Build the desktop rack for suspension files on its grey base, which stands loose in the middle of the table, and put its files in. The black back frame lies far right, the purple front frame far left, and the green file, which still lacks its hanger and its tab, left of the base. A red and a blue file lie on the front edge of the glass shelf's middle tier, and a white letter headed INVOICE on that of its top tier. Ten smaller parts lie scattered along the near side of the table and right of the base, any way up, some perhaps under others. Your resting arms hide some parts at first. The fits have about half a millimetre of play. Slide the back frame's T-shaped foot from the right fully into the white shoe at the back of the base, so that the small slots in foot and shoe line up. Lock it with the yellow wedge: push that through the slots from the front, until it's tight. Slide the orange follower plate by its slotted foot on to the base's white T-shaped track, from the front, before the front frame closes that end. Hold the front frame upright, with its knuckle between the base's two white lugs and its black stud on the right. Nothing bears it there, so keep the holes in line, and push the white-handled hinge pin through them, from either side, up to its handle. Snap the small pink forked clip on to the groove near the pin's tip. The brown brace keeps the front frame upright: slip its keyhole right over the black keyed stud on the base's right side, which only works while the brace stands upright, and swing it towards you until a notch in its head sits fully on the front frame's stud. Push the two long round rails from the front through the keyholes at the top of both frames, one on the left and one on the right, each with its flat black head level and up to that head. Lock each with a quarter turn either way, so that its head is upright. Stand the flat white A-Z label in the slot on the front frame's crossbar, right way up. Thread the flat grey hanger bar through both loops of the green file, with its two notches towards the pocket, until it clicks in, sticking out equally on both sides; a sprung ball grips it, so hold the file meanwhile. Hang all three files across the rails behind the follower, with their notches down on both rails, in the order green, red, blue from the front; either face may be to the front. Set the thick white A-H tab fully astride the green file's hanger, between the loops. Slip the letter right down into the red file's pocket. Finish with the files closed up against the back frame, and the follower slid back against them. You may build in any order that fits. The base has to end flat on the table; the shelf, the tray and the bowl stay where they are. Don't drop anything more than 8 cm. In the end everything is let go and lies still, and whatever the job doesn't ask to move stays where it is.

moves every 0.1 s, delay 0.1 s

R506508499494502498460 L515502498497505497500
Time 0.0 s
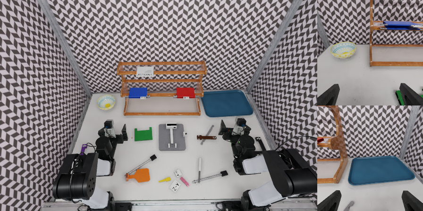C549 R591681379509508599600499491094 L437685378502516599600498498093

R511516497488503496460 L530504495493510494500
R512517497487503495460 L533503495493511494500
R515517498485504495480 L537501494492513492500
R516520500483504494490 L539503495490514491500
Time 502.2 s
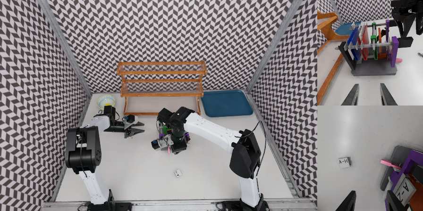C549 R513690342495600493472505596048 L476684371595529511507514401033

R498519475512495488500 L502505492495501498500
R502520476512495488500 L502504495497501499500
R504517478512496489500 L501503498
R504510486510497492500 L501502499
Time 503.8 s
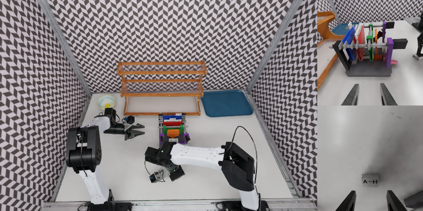C549 R516706321522597508458502591048 L476685369596527509507508401033

R505495501504499498500
R505495501504499498500
R505495501504499498500
R504495500503500498500
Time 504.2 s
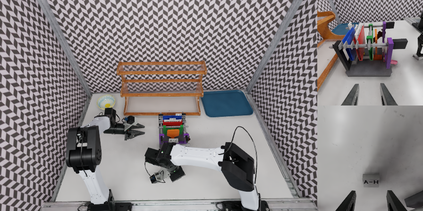C549 R516707321523597509458501591048 L476685369596527509507508401033

R503494500
R503494500
R503495500
R502495500
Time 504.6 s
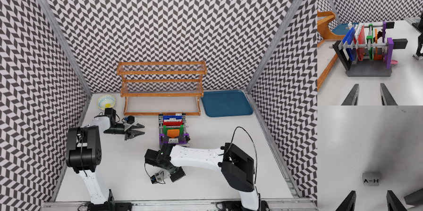C549 R517706321524596511458500591048 L476685369596527509507508401033

R501496499
R500496500
hold
hold
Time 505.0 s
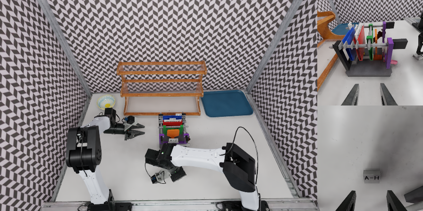C549 R517705321524596511458500591048 L476685369596527509507508401033

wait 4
R498507500
R498512500500499501500
R498516500
R499519500
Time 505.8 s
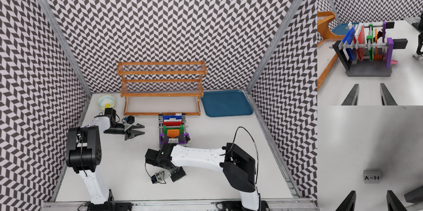C549 R517706321524596511458500591048 L476685369596527509507508401033

R498517500
R498518500
R499519500
R500518500
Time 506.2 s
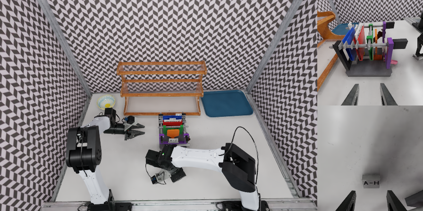C549 R517708321523597512458499591048 L476685369596527509507508401033

R500517500
R500518500
R501518499
R502519499
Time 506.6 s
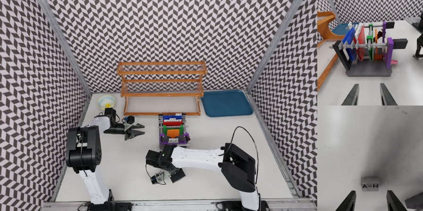C549 R517709321521597512458498591048 L476685369596527509507508401033

R502517499
R502517499499499497500
R502516499499499497500
R503516499499499497500
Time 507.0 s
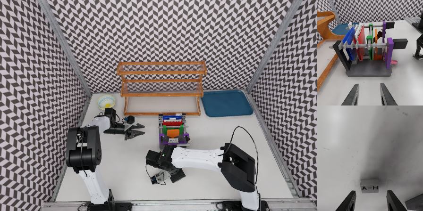C549 R516710321521597512458498591048 L476685369596527509507508401033

R503513499
R501507499
R499502500
hold
